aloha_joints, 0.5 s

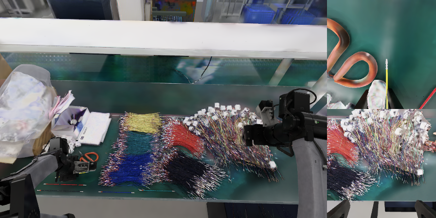R joints -13 76 98 -84 -5 -11, 276 -355 303, 46 -1 -89, -1 -100 1, 92. L joints 18 82 39 -31 3 98, 254 389 17, 26 4 -97, -95 -16 -26, 26. Camera -70 -17 820, 68 0 -74, 2 -100 2
[0.310, 1.433, 0.681, -0.545, 0.050, 1.704, 0.28, -0.221, 1.334, 1.716, -1.466, -0.081, -0.189, 1.00]

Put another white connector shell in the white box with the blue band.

[0.310, 1.432, 0.683, -0.555, 0.047, 1.703, 0.16, -0.221, 1.334, 1.716, -1.466, -0.081, -0.189, 1.00]
